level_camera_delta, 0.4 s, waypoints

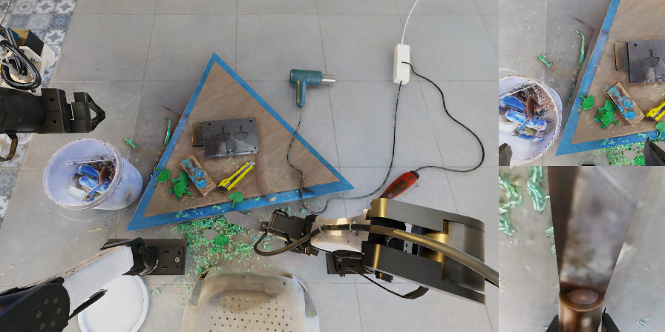R 148 770 10, -2 100 0, 21 0 98, 25. L -327 364 220, 1 88 47, 100 -2 2, 92. Camera 755, 0 95 31, 100 0 0

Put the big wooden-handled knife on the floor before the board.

R514514494498498494475 L500500500
